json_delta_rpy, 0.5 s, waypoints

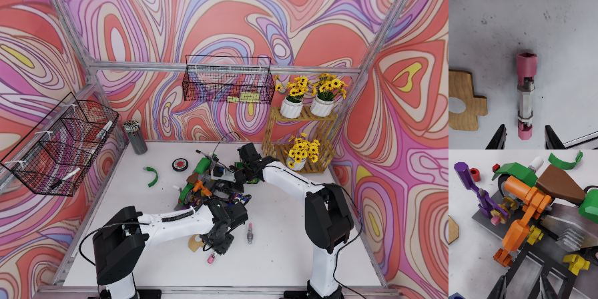R 367 14 132, 4 73 -68, 99 8 15, 30. L 161 24 55, 0 -1 -100, -54 -84 1, 34. Camera -90 15 818, 70 -1 -72, 0 -100 2

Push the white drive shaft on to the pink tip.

{"right": {"position": {"x": -0.3, "y": -0.3, "z": -1.1}, "rotation": {"roll": -0.1, "pitch": 0.1, "yaw": 0.0}, "grip": 0.33}, "left": {"position": {"x": 0.5, "y": -3.2, "z": -30.2}, "rotation": {"roll": -0.7, "pitch": -0.3, "yaw": -0.4}, "grip": 0.34}}
